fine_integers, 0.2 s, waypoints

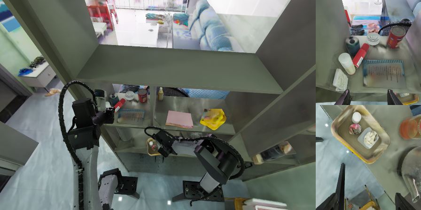R 237 -29 282, 36 5 -93, 79 -54 28, 72. L 275 276 617, 85 1 -53, 1 -100 1, 47. Camera -81 31 1127, 62 1 -79, 6 -100 3
23679,-2875,28242,25989,14259,5131,7209,27527,27620,61700,27457,295,15202,4730

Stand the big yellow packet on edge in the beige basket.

21702,-5399,32841,26046,15452,3257,7325,27533,27598,61714,27445,266,15204,4723
